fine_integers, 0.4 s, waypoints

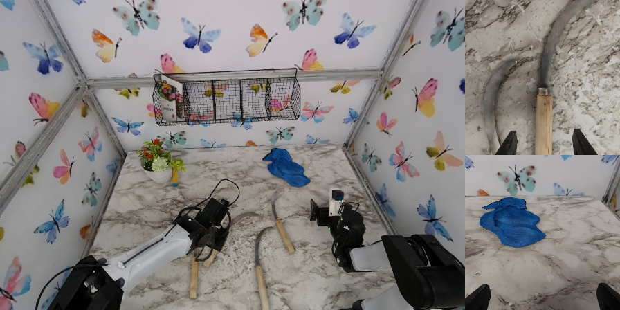R 376 -315 88, 96 -4 -28, -3 -100 2, 93. L 276 91 75, 35 -20 -91, -49 -87 0, 47. Camera -51 46 831, 68 -2 -73, -5 -100 -1
37614,-31508,8824,24890,-281,18600,9280,27588,9129,7517,28734,-7511,6115,4688

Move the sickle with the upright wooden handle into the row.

37617,-31508,8841,24883,-281,18605,9280,26951,9271,5005,28856,-7883,5573,4782
